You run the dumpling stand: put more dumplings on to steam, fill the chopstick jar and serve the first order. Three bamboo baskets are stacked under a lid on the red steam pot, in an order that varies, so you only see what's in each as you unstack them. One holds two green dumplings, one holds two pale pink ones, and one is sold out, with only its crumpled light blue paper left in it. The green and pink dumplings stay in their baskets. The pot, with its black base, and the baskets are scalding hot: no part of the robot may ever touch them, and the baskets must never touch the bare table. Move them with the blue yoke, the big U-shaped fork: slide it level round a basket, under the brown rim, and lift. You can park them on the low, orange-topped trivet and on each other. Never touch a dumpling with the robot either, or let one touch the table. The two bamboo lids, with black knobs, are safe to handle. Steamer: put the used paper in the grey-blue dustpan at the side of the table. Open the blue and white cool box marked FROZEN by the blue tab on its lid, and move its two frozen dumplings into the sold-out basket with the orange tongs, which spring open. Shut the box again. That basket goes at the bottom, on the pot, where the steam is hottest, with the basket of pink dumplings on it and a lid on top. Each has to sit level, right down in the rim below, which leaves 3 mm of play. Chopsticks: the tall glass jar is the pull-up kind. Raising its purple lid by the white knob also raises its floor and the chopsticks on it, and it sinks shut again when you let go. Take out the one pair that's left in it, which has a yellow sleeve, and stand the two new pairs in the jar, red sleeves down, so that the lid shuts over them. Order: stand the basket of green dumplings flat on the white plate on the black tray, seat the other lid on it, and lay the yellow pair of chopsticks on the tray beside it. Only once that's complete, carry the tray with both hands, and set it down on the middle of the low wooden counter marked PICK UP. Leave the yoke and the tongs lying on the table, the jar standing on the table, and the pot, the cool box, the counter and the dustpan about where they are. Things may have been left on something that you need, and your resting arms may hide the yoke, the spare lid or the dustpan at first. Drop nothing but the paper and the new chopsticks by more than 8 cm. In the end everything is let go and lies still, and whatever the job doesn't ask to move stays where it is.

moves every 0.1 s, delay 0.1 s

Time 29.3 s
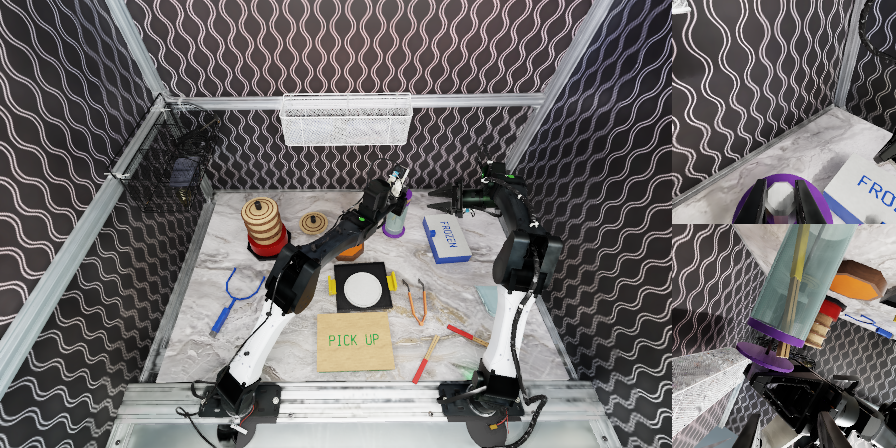C552 R568672409409532527487539409035 L552668419562517576577502437018

L493435491503500498500
L493449492502500498500
L494463493
L495474494
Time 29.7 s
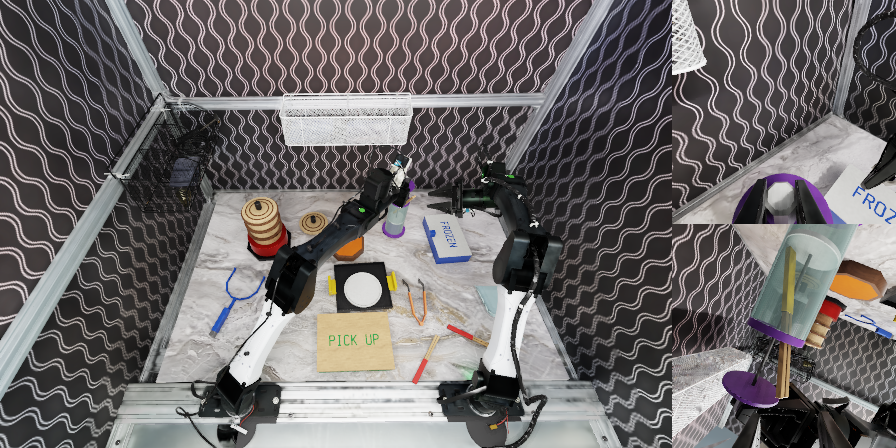C552 R568672409409532527487539409035 L552660419562517576577502437018

L496478494
L496481495
L496483496
L497486496501500499500
L497486496
L497486496
L496486497
L497486496
L497487496
L497487496
L497487497
L497488497
L498490497
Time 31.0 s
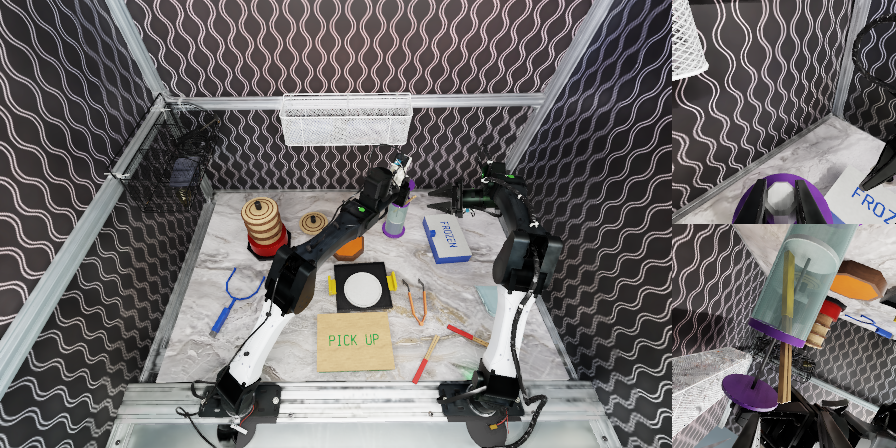C552 R568672409409532527487539409035 L552658419562517576577502437018

L498495498
hold
L500503501
L501504501
